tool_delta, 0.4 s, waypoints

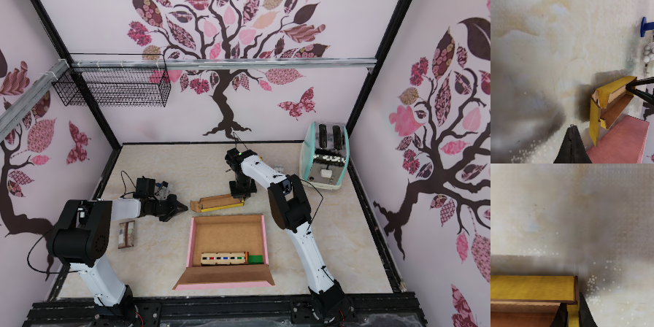R -12 865 553, -6 100 -2, 98 6 20, 8. L -243 857 503, 64 68 37, 68 -72 15, 0. Camera 879, 0 76 65, 100 0 0

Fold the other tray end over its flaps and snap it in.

R500500500500500500492 L504503502492503501500
